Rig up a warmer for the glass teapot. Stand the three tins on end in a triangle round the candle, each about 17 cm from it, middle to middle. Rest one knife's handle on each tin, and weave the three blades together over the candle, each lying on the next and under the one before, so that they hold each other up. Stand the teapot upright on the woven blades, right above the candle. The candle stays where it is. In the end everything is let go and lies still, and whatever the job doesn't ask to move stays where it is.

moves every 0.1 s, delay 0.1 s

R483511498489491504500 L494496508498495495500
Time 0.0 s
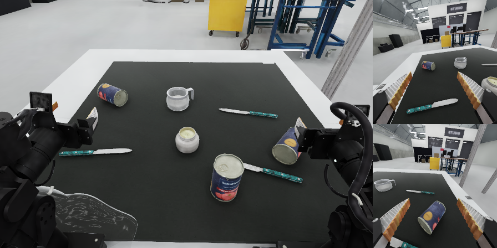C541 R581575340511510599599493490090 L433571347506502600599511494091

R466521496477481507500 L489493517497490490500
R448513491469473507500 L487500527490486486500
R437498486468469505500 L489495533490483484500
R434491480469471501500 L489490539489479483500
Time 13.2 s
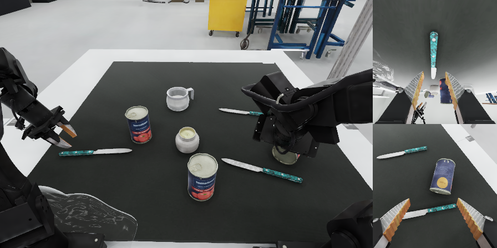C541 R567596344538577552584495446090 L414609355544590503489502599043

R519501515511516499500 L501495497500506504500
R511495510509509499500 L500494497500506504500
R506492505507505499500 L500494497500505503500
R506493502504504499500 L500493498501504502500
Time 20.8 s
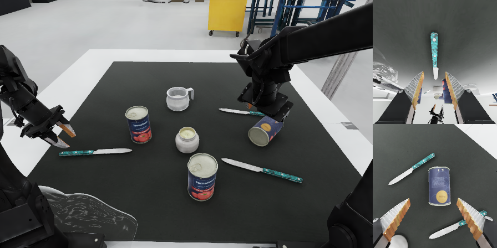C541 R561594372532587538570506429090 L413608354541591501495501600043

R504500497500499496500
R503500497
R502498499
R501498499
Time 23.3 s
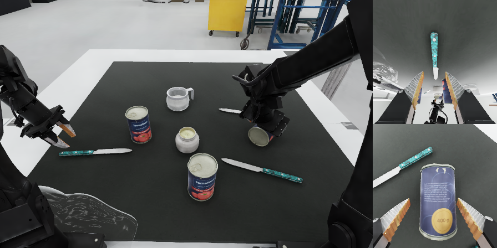C541 R566610376535585539572503430090 L413608354541591501495501600043

R502512505
R502513504
R502513504
R501510503
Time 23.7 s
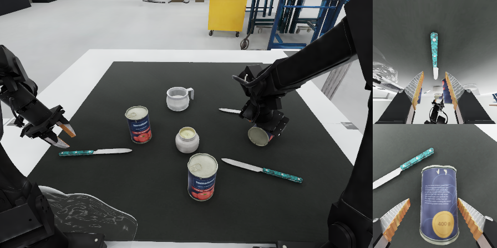C541 R566612377535585540572503430090 L413608354541591501495501600043

R500504502500500501460
R499500502501500501460
R498499502501500501460
R499499501500500500460
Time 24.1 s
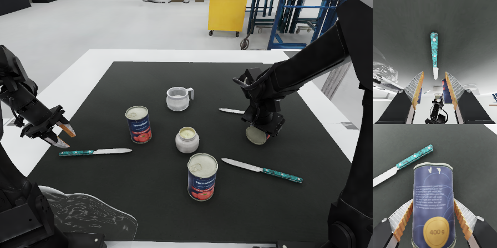C541 R567614377535585539572503430071 L413608354541591501495501600043

R499499501500500500460
R499499501500500500460
hold
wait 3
R500499501500500500515
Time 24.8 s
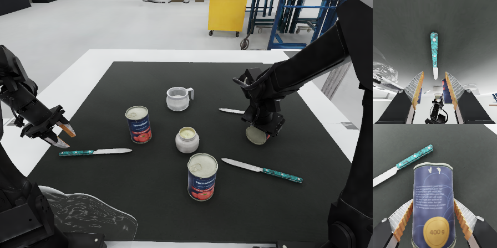C541 R567614377535585539572503430071 L413608354541591501495501600043

R500499500500500500515
R500499500500500500513
hold
hold
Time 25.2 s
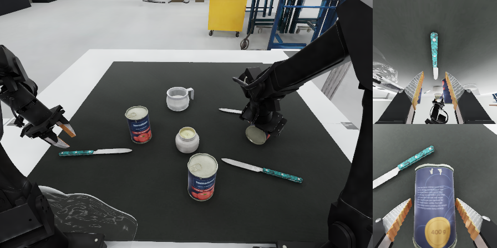C541 R567613378534585540572503430084 L413608354541591501495501600043

hold
R497506495498499500500
R493512492496499500500
R495513492496499500500
R496513493496499499500
R497508494
R498505495
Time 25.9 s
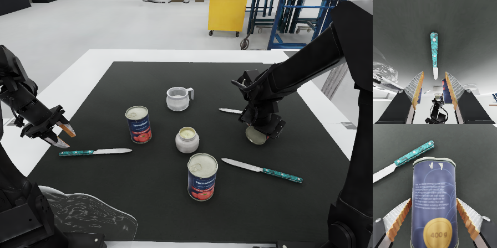C541 R566616377534586538572502431084 L413608354541591501495501600043

R498504495
R498504495
R498504495498500500460
R499504495498500500460
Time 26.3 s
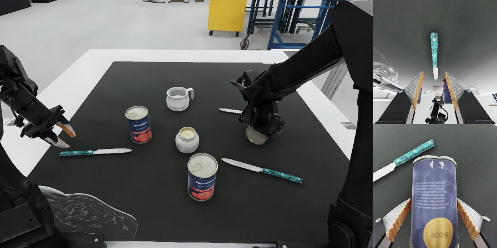C541 R566616377534586537572501431077 L413608354541591501495501600043

R499504496499500500460
R500503497499500500460
R500503497499500500460
R500503497
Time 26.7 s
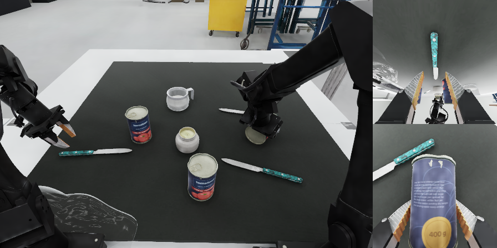C541 R566616377534586537572501431071 L413608354541591501495501600043

R500503497
R500503497
R500503497
R500503497
R500503497
R500503497
R500503497
R497469505505502503490
R494435514511503506490
R486419515508506518490
R479404518506510528490
R471407527503515538490
R467421525497517543490
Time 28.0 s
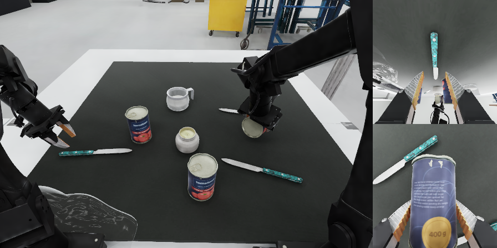C541 R559605377521593531569509428071 L413608354541591501495501600043

R463432523493517546490
R456442522489516548490
R451450524489515551490
R449448527490514552490
